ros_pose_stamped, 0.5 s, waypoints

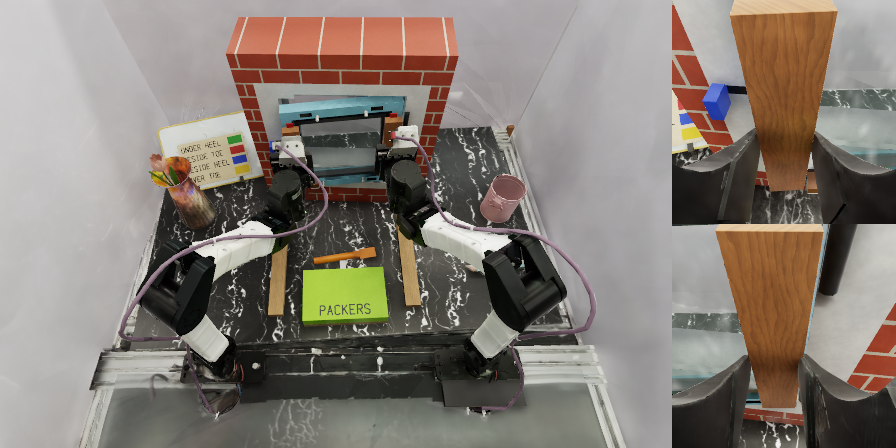R 459 -115 260, 100 4 0, 4 -100 0, 39. L 453 123 248, 100 4 1, 4 -100 0, 39. Camera -179 -1 964, 52 3 -85, -1 -100 -4
right_pose: {position: {x: 0.4590, y: -0.1148, z: 0.2598}, orientation: {x: -0.706, y: -0.014, z: -0.708, w: 0.011}}
right_gripper: {position: 0.0386}
left_pose: {position: {x: 0.4528, y: 0.1228, z: 0.2480}, orientation: {x: -0.704, y: -0.012, z: -0.710, w: 0.014}}
left_gripper: {position: 0.0395}

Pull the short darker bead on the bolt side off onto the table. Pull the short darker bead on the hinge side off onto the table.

right_pose: {position: {x: 0.4408, y: -0.1158, z: 0.2587}, orientation: {x: -0.709, y: -0.012, z: -0.705, w: 0.008}}
right_gripper: {position: 0.0000}
left_pose: {position: {x: 0.4307, y: 0.1241, z: 0.2462}, orientation: {x: -0.707, y: -0.008, z: -0.707, w: 0.011}}
left_gripper: {position: 0.0000}
